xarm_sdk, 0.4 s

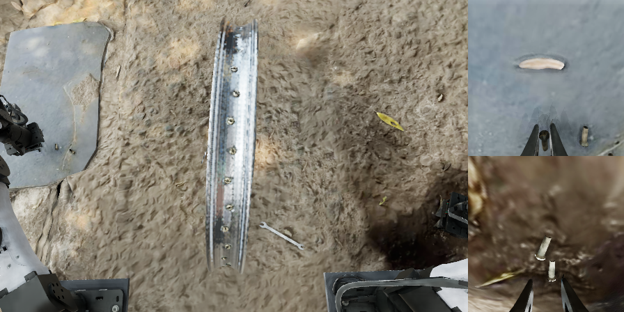R 171 -548 12, -1 1 -100, -92 38 1, 27. L 449 593 -93, 14 6 -99, 43 -90 0, 9. Camera 60 -1 870, 33 -2 -94, -3 -100 1
right.set_servo_cartesian([171.5, -547.6, 11.6, 179.2, 0.4, -112.5])
right.set_gripper_position(252)
left.set_servo_cartesian([448.5, 592.7, -92.6, 179.8, -8.7, 25.4])
left.set_gripper_position(88)

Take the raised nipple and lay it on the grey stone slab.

right.set_servo_cartesian([171.3, -546.3, 3.0, 179.0, 0.7, -112.4])
right.set_gripper_position(264)
left.set_servo_cartesian([446.8, 591.1, -99.6, 179.7, -8.5, 25.7])
left.set_gripper_position(0)
